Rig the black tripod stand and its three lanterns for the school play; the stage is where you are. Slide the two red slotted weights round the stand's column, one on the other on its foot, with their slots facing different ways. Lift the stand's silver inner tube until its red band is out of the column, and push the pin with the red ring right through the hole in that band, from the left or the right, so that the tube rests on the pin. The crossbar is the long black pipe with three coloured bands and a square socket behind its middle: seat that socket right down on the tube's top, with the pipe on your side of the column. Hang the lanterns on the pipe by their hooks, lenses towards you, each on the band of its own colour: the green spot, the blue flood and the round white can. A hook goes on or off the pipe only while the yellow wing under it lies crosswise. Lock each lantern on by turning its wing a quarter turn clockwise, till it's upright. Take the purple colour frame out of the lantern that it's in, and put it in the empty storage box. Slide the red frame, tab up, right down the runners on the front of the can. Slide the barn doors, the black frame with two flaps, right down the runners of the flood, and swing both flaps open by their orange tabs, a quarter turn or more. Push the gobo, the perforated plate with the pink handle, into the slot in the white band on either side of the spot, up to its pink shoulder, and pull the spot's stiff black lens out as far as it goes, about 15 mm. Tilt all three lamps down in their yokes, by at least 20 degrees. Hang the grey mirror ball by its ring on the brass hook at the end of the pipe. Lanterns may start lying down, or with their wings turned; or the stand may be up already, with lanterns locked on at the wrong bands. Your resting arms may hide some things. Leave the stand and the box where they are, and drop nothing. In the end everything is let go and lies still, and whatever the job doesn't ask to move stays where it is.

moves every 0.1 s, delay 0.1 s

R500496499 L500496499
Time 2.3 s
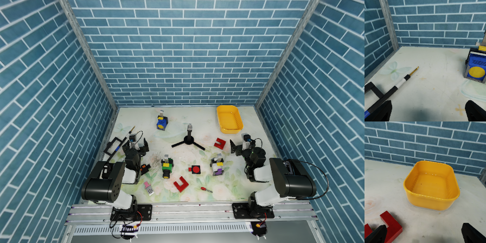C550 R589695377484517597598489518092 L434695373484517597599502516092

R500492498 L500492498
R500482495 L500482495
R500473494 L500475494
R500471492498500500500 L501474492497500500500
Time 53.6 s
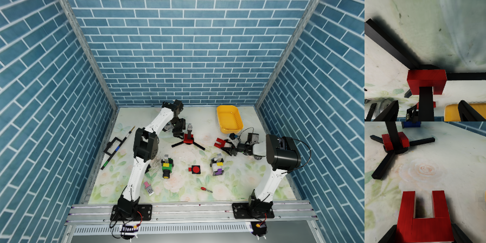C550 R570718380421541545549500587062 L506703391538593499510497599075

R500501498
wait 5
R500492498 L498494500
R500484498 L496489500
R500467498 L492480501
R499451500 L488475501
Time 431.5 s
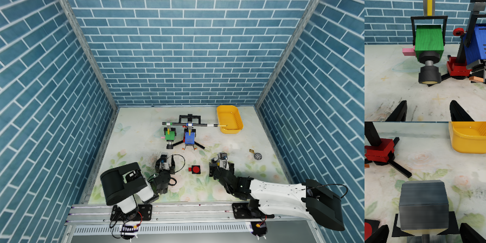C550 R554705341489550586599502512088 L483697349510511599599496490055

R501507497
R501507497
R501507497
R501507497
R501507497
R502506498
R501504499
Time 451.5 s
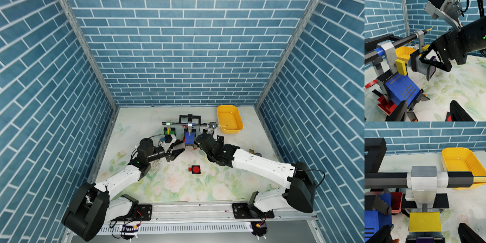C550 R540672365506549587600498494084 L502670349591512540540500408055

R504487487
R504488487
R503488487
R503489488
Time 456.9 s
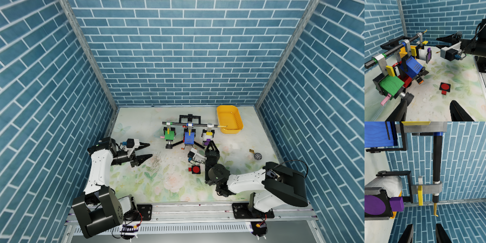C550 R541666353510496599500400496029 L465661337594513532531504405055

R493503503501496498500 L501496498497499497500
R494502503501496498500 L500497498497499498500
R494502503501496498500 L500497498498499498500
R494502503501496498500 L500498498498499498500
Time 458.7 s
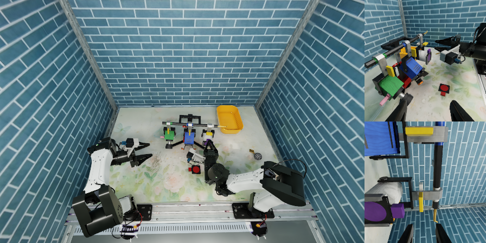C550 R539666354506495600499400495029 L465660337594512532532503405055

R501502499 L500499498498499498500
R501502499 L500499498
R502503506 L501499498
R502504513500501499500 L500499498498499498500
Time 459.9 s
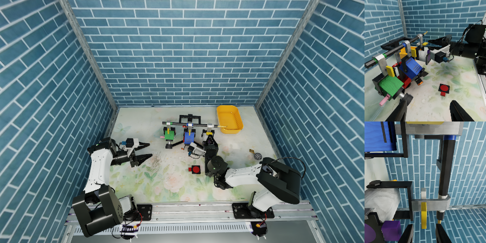C550 R541667363507495600498400495029 L465660337594512532532503405055

R497500501 L500499498498499498500
R497500501
R497500501
R497500501 L500499498497499498500
R497500501 L500499498497499498500
R497500501
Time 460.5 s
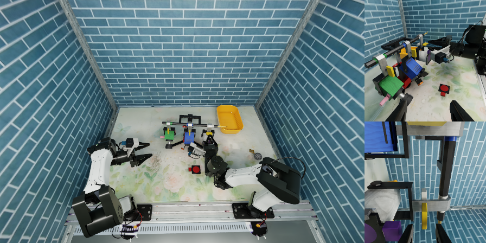C550 R540667363507495600498400495029 L465660337594512532532503405055

R498500501
hold
hold
hold
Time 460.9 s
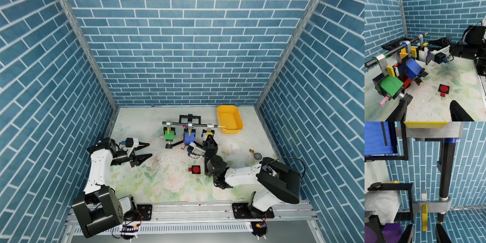C550 R540667363507495600498400495029 L465660336594512532532502405055

hold
R500499503
R500499506 L501502499
R501499508
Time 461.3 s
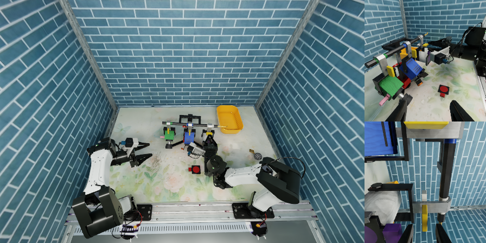C550 R540667364507495600499400496029 L465659336594511533533501405055

R501499510
R501499510
R500500508
R500500505
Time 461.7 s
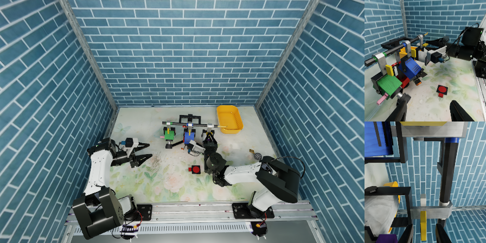C550 R540666366507495600499400495029 L465660336594511533533499406055

R500501502
hold
hold
hold
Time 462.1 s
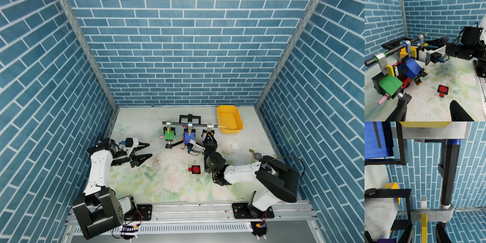C550 R540667367507496600499400496029 L465660336594511533533500406055

hold
R501500500501501500472
R501500500501501500472
R501499500501501500490
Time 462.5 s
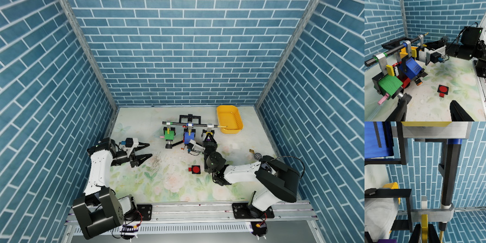C550 R540667367507496600499400496009 L465660336594511533533500406055

R501499500500501499494
R501499500500501499494
R501499500500501499494
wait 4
R501499500500500503494
R501499500501500506494
R501499500502499514494
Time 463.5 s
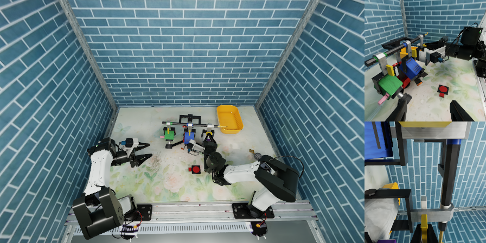C550 R540667367507495600500400495007 L465660336594511533533500406055

R501499500502499521494
R501499499503499527494
R501499500503499531494
R501499500503498532494
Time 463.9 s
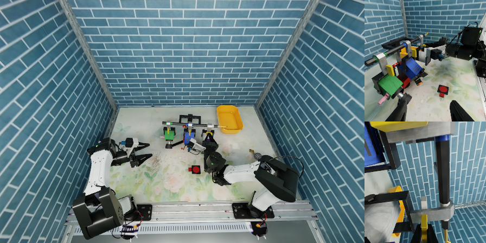C550 R540667367507495600516401494007 L465660336594511533533500406055

R501499500503498533494
R501499499503498533494
R501500499503498534494
R501500499503498533494
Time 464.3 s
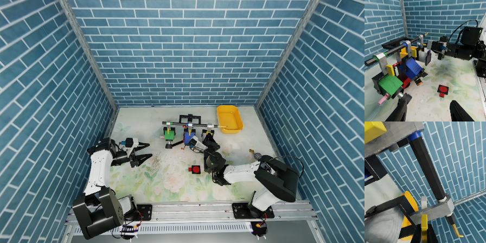C550 R540667367507495600544410492007 L465660336594511533533500406055

R501500499503498533494
R501500499503498533494
R501500500503498533494
R501500499503498533494
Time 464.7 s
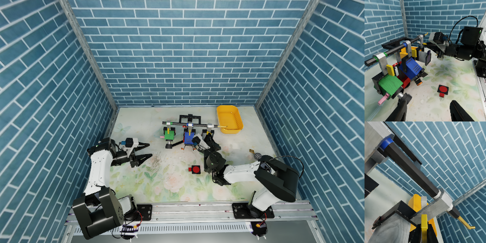C550 R540668367507494600568427491007 L465660336594511533533500406055

R501500499503498533494
R501500499503498533494
R501500500503498533494
R501500499503498533494
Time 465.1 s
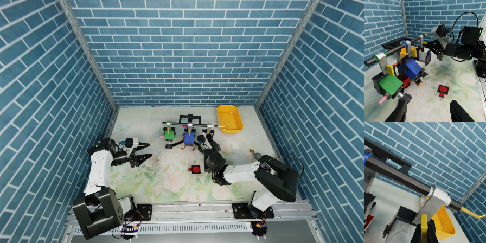C550 R540668367508494600586451490007 L465660336594511533533500406055

R501500499503498533494
R501500499503498532494
R501500500503498531494
R501500500502498527494
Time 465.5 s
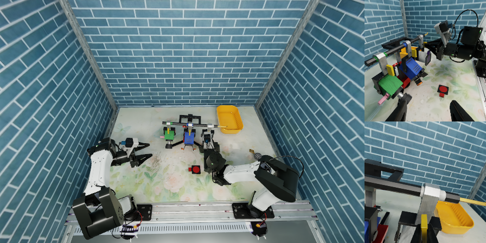C550 R540668367508494599597478491007 L465660336594511533533500406055

R501500499502498524494
R500500499502498518494
R500500500501499514494
R500500500501499509494
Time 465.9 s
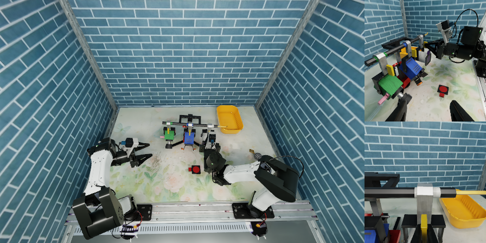C550 R540669367508493599600499491007 L465660336594511533533500406055

R500500499500499506494
R500500499500499504494
R500501500500499503494
R501501499
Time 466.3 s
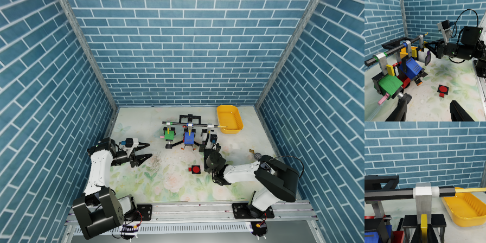C550 R540669368508493599600504492007 L465660336594511533533500406055

R500500499500500501518
R500500500500500500518
R500500500500500500514
hold
